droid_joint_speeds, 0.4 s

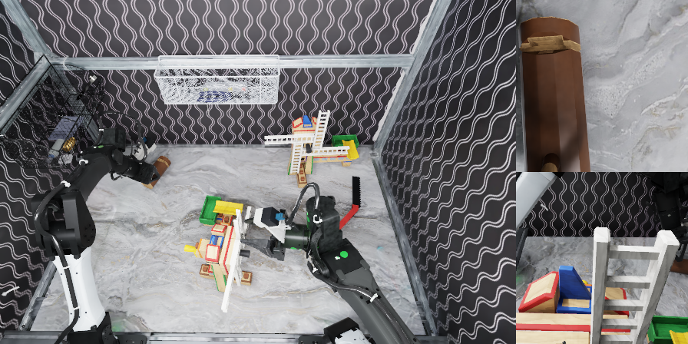R joints 22 54 43 -8 -55 -23, 210 -75 290, 20 96 -19, 98 -18 10, 46. L joints 11 127 108 -45 19 26, 533 294 97, 42 -28 -86, -44 -90 7, 66. Camera -101 -108 914, 62 1 -79, 1 -100 -1

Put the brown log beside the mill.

[0.00, 0.00, 0.00, 0.00, 0.00, 0.00, 0.50, 0.02, 0.10, 0.06, 0.02, -0.06, -0.03, 0.30]
